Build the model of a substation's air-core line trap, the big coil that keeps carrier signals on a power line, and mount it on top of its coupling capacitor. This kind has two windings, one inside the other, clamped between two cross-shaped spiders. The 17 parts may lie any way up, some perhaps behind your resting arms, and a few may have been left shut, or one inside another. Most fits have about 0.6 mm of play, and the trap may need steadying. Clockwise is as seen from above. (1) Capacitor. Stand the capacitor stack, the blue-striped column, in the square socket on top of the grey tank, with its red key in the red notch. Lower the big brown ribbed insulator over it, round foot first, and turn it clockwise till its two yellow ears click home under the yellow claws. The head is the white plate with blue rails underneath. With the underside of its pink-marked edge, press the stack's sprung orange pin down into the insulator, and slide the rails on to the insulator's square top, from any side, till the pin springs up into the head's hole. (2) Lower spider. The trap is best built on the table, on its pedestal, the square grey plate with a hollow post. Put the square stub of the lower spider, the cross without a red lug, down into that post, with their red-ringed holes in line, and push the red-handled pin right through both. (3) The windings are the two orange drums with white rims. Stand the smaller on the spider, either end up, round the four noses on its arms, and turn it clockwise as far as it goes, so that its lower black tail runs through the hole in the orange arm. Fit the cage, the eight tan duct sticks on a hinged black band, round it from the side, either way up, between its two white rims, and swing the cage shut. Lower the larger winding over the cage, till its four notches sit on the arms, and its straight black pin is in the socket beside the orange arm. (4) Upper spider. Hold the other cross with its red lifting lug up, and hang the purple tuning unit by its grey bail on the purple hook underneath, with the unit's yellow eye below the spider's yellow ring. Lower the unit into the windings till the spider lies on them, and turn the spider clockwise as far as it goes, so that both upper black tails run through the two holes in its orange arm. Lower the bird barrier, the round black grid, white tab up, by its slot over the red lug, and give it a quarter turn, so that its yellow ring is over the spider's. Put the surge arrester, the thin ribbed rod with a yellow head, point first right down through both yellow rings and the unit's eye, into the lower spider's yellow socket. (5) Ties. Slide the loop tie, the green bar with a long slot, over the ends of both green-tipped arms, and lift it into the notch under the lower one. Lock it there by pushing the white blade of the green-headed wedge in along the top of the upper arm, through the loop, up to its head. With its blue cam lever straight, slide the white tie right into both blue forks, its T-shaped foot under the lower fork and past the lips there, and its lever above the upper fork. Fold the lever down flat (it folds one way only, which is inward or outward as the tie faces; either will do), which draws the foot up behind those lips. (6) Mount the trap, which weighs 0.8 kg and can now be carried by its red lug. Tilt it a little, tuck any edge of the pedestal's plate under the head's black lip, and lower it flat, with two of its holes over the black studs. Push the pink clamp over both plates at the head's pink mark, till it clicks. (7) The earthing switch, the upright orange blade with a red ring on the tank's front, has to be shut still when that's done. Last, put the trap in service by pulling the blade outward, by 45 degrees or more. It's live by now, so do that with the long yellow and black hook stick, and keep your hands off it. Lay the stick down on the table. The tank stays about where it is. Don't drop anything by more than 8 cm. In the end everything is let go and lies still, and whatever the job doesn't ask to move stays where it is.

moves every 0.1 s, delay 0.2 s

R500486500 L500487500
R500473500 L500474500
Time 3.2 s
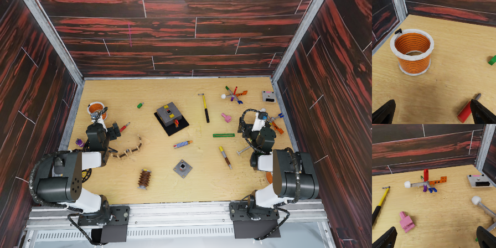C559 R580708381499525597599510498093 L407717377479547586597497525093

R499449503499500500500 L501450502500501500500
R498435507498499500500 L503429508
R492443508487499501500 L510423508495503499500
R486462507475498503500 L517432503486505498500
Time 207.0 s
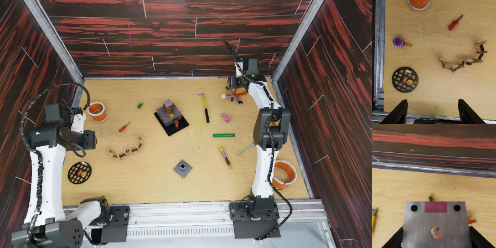C559 R567706437490573568599501514072 L410681337496593536599501511064

R472450495508497500490
R470451493508497500490
R469452492507497500490
R464452490507497501490
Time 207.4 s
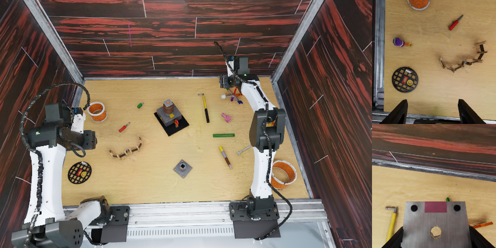C559 R556702435486572568598500519072 L410681337496593536599501511064

R474454492507498501490
R471453490507497501490
R470452489508497501490
R465451486508496501490
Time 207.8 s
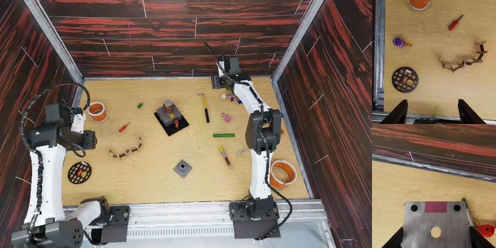C559 R544700432483573567597500524072 L410681337496593536599501511064

R475453490508498501490
R472457487507497501490
R471460485506497501490
R467461482506497501490
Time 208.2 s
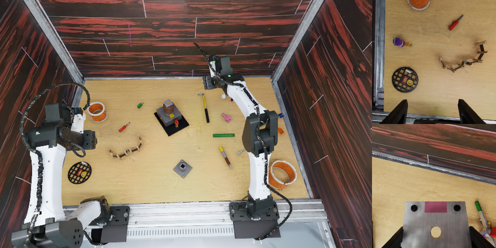C559 R533696429480572567596500529072 L410681337496593536599501511064

R476461485507498502490
R474461483507497502490
R473463482506497502490
R468463480507497502490
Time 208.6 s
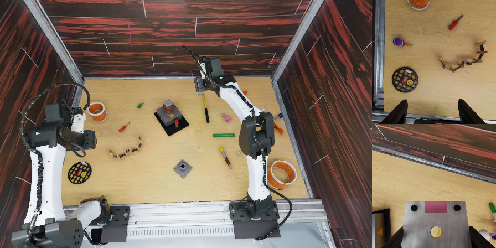C559 R522694424476572566594500534072 L410681337496593536599501511064

R479465484506498502490
R475466481506497502490
R474466480507497502490
R470467476507497502490
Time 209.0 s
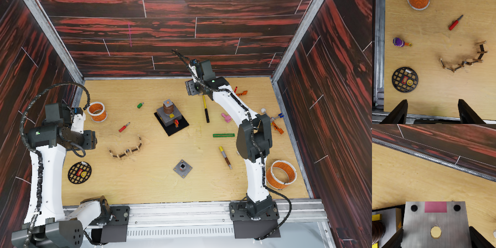C559 R512693418473571564592500539072 L410681337496593536599501511064

R479467483507498502490
R476467482507497503490
R476468481508497504490
R473470477508497504490
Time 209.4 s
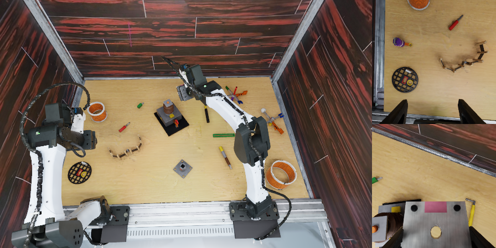C559 R502693410470572562590499544072 L410681337496593536599501511064

R480467485508499504490
R476469484509498505490
R477474483509498506490
R477479479509497505490
